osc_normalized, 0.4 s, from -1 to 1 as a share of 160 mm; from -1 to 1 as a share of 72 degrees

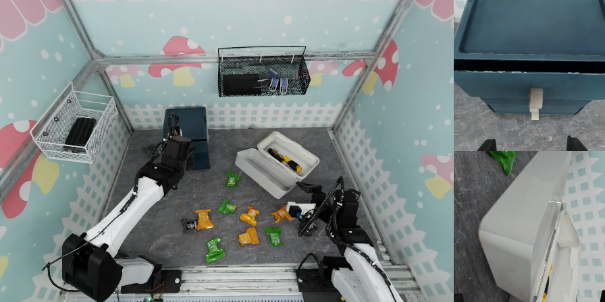R 255 -222 147, 74 52 -42, 55 -12 82, 89. L 381 212 243, 81 9 -58, 10 -99 -1, 47. Camera -119 45 883, 63 0 -78, -1 -100 0

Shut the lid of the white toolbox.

[0.171, 0.176, -0.212, 0.001, 0.002, 0.006, -0.95, 0.000, 0.000, 0.000, 0.000, 0.000, 0.000, 0.00]
